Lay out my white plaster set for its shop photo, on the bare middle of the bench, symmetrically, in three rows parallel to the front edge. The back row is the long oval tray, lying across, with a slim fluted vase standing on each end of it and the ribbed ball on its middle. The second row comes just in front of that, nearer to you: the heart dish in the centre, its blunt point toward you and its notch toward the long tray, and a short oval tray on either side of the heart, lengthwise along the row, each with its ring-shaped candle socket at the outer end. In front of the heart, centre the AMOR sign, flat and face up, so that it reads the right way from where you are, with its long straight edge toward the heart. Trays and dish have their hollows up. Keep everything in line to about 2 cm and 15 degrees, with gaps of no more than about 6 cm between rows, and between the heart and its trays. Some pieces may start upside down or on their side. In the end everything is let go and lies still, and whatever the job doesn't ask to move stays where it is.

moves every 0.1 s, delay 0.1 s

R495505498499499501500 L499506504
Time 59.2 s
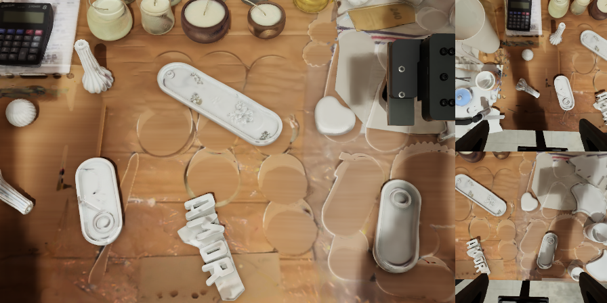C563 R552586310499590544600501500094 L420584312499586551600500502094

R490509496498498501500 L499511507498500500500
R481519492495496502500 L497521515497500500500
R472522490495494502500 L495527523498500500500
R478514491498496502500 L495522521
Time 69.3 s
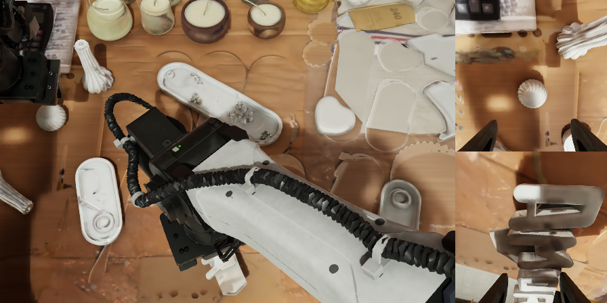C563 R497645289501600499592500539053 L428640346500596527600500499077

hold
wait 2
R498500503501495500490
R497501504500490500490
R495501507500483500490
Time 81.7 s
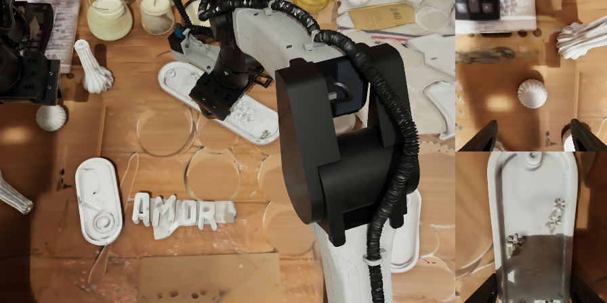C563 R499655356479597515557499582072 L428640346500596527600500499076

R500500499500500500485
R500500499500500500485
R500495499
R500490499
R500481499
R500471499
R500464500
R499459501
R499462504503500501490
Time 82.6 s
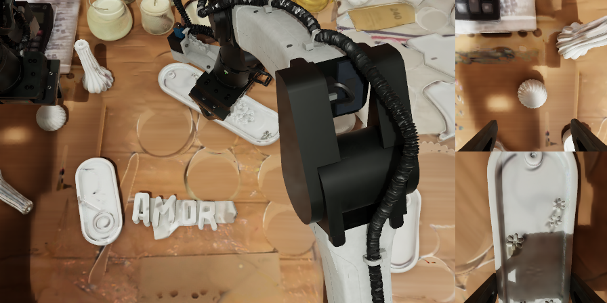C563 R499654355480597513557501582072 L428640346500596527600500499076

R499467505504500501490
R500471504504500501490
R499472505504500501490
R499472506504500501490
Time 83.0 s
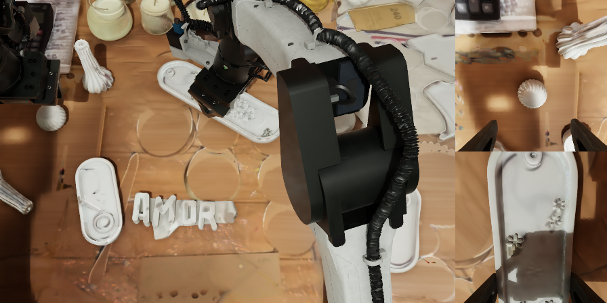C563 R499652355480597511557502582072 L428640346500596527600500499076

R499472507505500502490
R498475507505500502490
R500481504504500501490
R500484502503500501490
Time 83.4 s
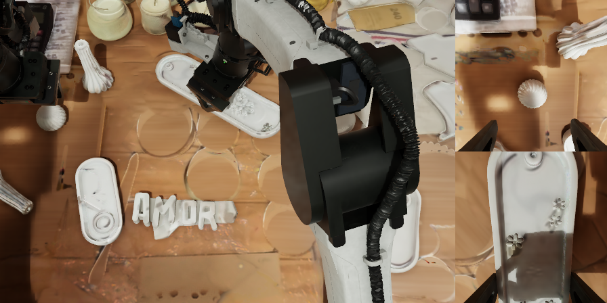C563 R499649356480597513557501582072 L428640346500596527600500499076

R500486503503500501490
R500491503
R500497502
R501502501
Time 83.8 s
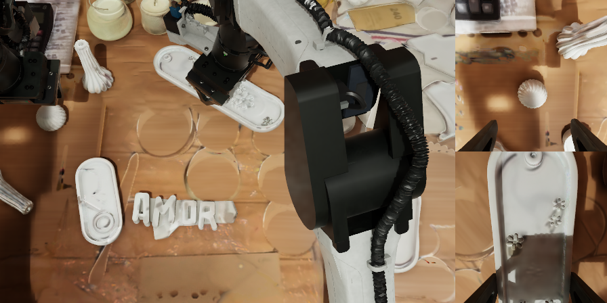C563 R499644356479597515557499582072 L428640346500596527600500499076

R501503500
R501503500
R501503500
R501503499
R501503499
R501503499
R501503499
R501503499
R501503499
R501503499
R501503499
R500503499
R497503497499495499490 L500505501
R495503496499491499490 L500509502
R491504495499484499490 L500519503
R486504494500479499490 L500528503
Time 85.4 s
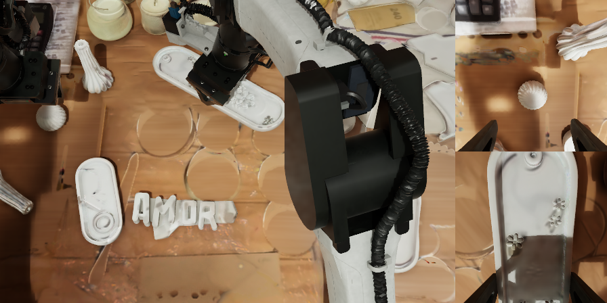C563 R499644356479597515554499584072 L428641347500596527600500499076

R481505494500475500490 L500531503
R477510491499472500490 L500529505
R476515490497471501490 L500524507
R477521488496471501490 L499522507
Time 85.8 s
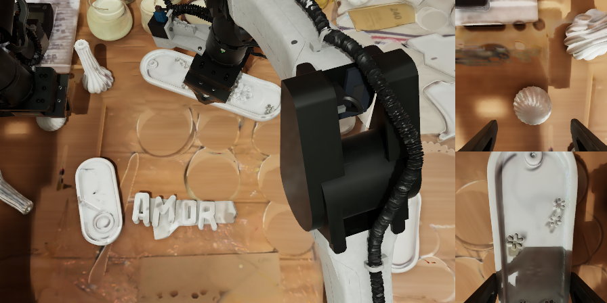C563 R496641355478596514535495593072 L428650347500597525600500499076

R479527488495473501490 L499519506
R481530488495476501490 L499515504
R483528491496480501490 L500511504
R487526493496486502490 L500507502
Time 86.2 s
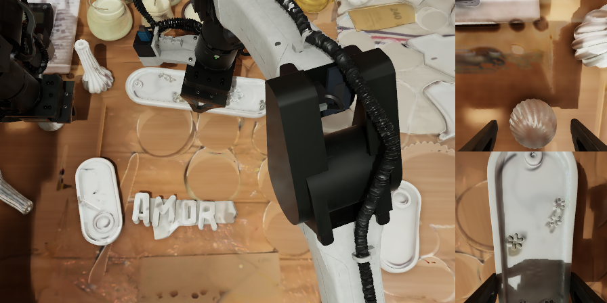C563 R492645354476597508513495599072 L428655348500597526600500499076

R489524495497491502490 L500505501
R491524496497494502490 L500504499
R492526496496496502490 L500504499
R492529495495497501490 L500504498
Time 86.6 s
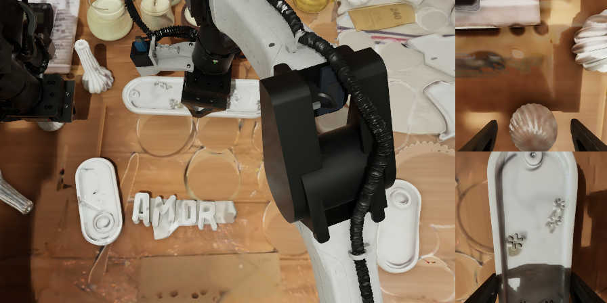C563 R491647353476597506505495600072 L428656349500596527600500499076

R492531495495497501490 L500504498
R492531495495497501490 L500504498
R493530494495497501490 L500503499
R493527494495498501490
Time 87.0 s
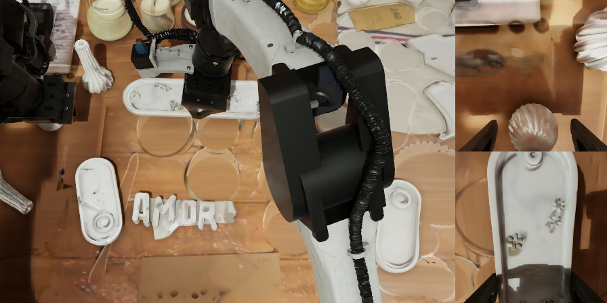C563 R491648353476597506505495600072 L428656348500596527600500499076

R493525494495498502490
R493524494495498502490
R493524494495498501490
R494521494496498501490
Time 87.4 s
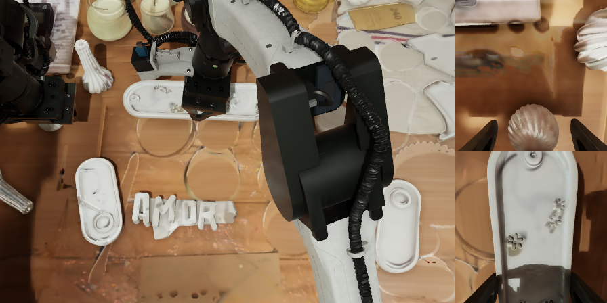C563 R490650353475597505504496600072 L428657348500596527600500499076

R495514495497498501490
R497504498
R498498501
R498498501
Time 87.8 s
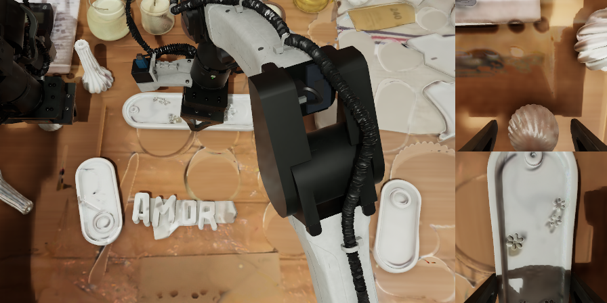C563 R489655352475597501503500600072 L428657348500596527600500499076

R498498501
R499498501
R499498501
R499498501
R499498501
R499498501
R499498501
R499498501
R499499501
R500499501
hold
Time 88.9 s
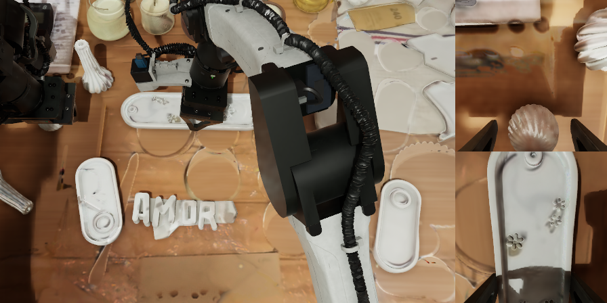C563 R489655352473596501502500600072 L428657348500596527600500499076

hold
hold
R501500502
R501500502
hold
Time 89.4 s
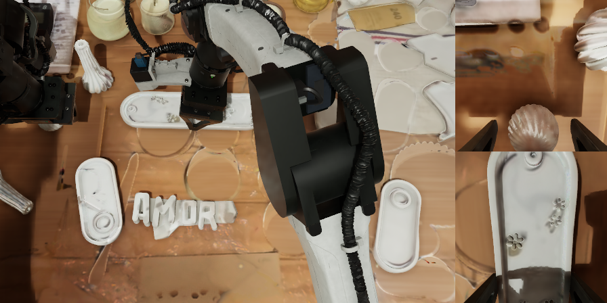C563 R488655352473596501502499600072 L428657348500596527600500499076

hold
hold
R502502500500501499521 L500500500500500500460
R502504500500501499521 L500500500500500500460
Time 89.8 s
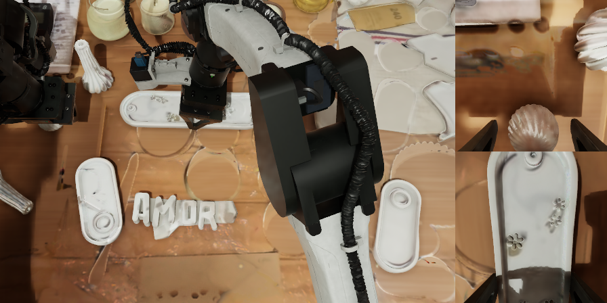C563 R488655352473596501502499600073 L428657348500596527600500499067

R502504500500501499516 L500500499500500500473
R502504499 L500500500500500500486
R502498498 L500500500500500500486
R503492497 L500500500500500500486
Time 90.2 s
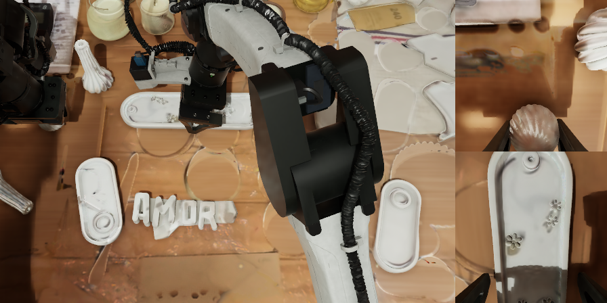C563 R488655352473596502502498600091 L428657348500596527600500499046

R504478497 L500495500
R505466495499502498500 L500490500
R518463485496509497500 L500481500
R530464475494516495500 L500471499
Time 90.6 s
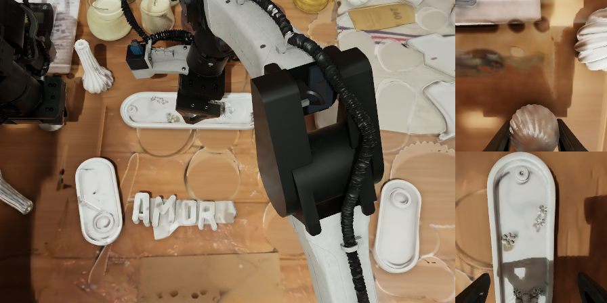C563 R487649355472596505502496600091 L428657348500596527600500499046

R542470468492523494500 L500465501
R548472467493527494500 L500460503
R554480471495530494500 L500462505504500501490
R554488473495531493500 L500467505505500501490
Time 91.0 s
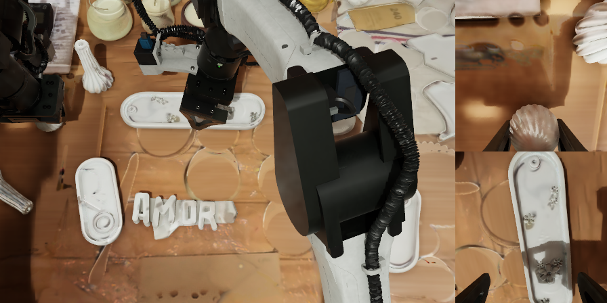C563 R494642346474597502519503598091 L428654347500597523600500499046

R551493476497530493500 L500470505505500501490
R548494478498530494500 L499470506506500501490
R548493478499530494500 L499470507506500501490
R549492479500530494500 L499470508506500501490
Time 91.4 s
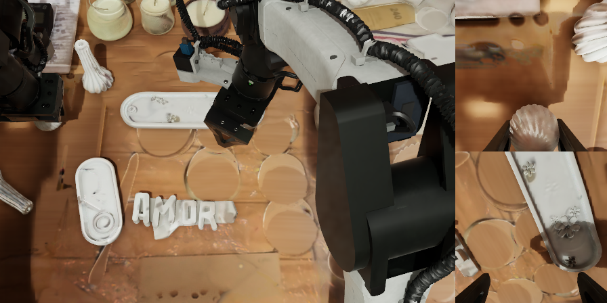C563 R507642337479598501545509589091 L428654347500598522600500499046

R549492478500530494500 L499472508506500501490
R548493477499530494500 L499481505505500500490
R548495476499530493500 L500493501
R548496475498530493500 L500503498
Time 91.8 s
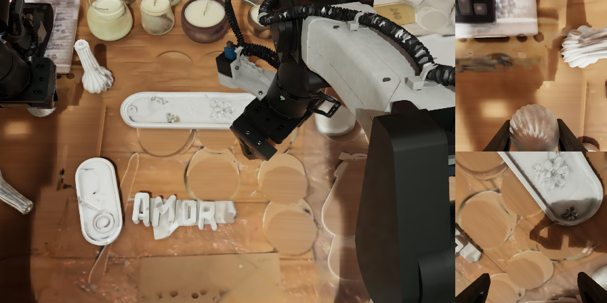C563 R519641330483598503567510573091 L428645349500596528600500499046

R548496473498530493500 L500506498
R548496473498530493500 L500506499
R548497472498529493500 L500505499
R548497471498529493500 L500505499
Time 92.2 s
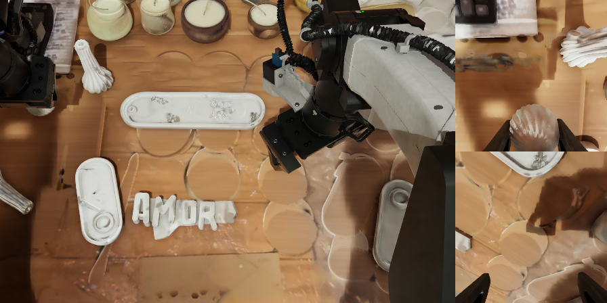C563 R531641323487599504585509552091 L428645349500596528600500499046

R548498470498529493500 L500505499
R548498469497529493500 L500505499
R547498468497529493500 L501505499
R546499467496529493500 L501505499
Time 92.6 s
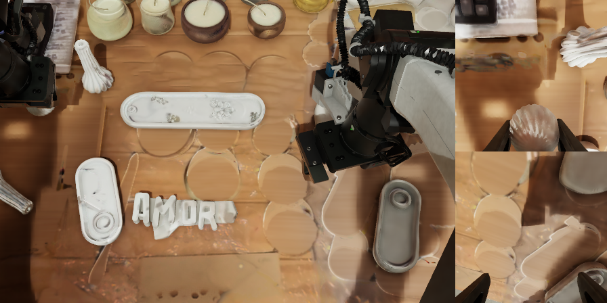C563 R543641316490599505596508526091 L428645349500596528600500499046

R544500465495528493500 L501505499
R540500466495526493500 L500505499
R532500468495520494500 L500505499
R527500469495517494500 L500505499
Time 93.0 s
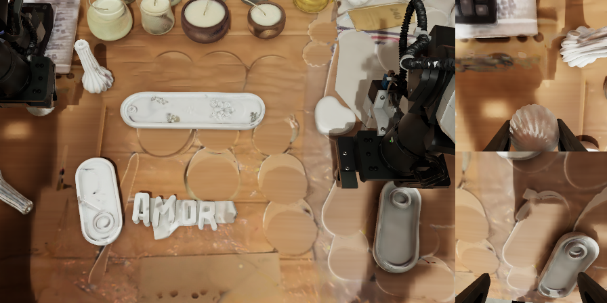C563 R554640311493600505600507500091 L428645349500596528600500499046

R523500471495515495500 L500504499
R521500471494514495500 L500504499
R519500472494513495500 L500504500
R516500472494511495500 L500503500
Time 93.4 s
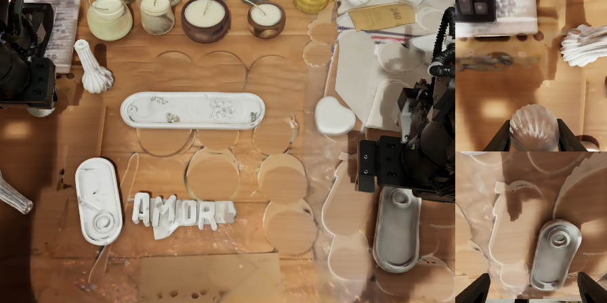C563 R560640308495600505599505487091 L428646348500596528600500499046

R511500474495508496500
R510500474495507496496
R511500475495507496500
R513500474494508496500
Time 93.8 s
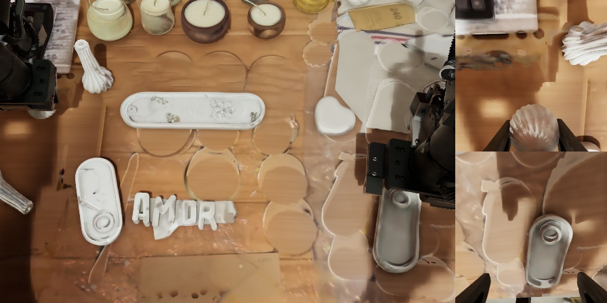C563 R562640306496600505598504482089 L428646348500596527600500499046

R513500474494509496500
R510500475494507496500
R507500476495506496500
R505500478495504496500
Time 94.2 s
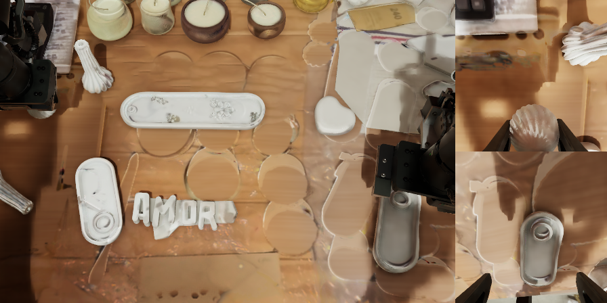C563 R565640305497600504597504477088 L428646348500596527600500499046

R504500478495504497500
R504500479495504497500
R504500479495504497500
R504500482496503497500
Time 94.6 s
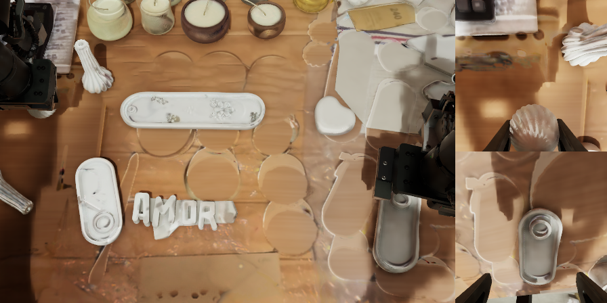C563 R565641303498600503597503475088 L428646348500596527600500499046

R503500488497502498500
R502500494
R500501497
R500501499
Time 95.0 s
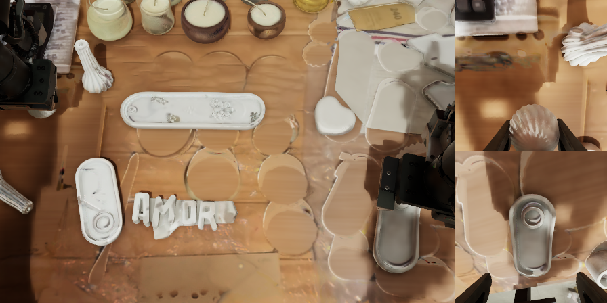C563 R566640300500600500596500473088 L428646348500596527600500499046

hold
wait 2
R500506501 L507499501
R500511501 L513498501
R500521503 L527497503
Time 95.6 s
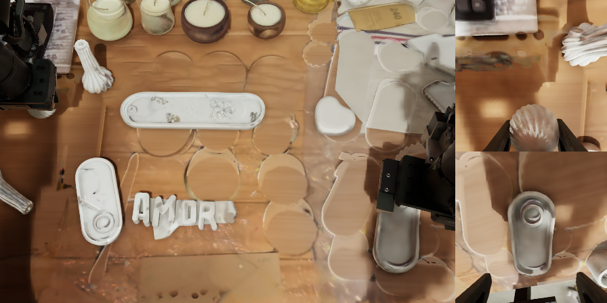C563 R566641299500600498596500473088 L428646348500596527600500498046

R502529507502499499500 L539495504499499500490
R503529510503498499500 L545494505
R503527512503498499500 L545492507499496500490
R504524513503498499500 L540490506499495500490
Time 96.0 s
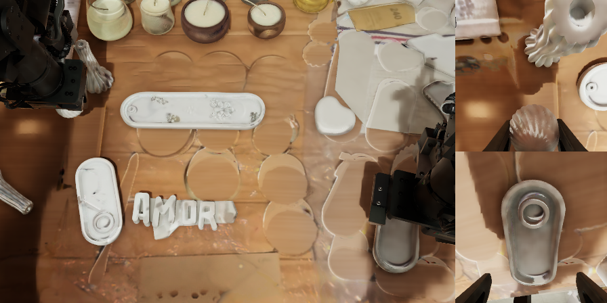C563 R565648297499600497596500473088 L441647349502596527600500494046

R504521512503498499500 L539489505499494501490
R503519511 L539490504499494501490
R502517510 L540491503498494501490
R502514509 L526493501498494501490
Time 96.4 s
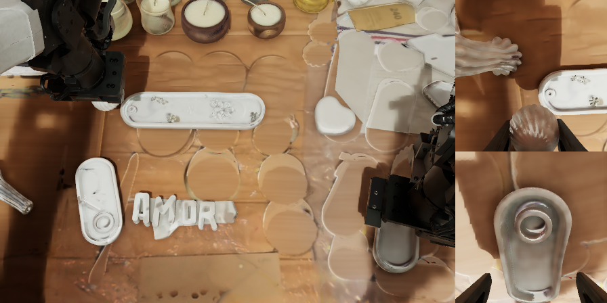C563 R565652298500600499596500473088 L456645351502596527600499494046

R502511508 L526493501498494502490
R502509507 L528492500498494502490
R501508507 L535491503499495502490
R501508506 L528492501499496502490
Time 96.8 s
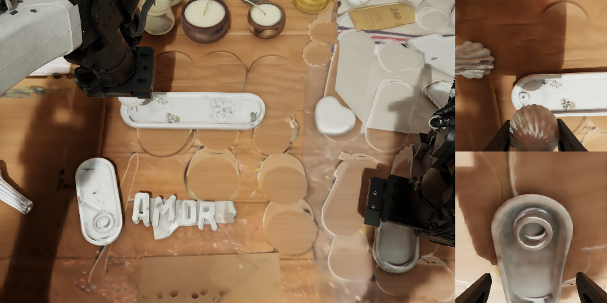C563 R565653298500600500596500473088 L466644352502596527600499496046

R501508505 L528495500499496502490
R500506504 L528498500499495502490
R500503504 L530499502499495502490
R500501503 L529505501499495502490
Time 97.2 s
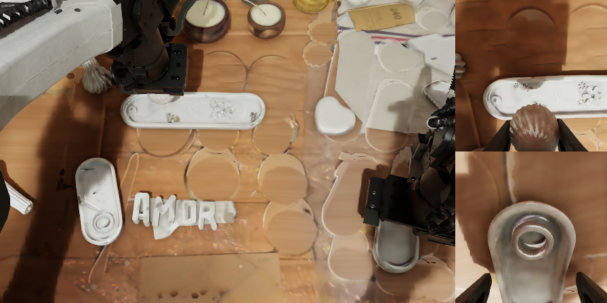C563 R566655299500600500596500473088 L478644353502596527600499495046

L522509499499496502490
L513511499499495503490
L508509501500495503490
L504507504501496502490
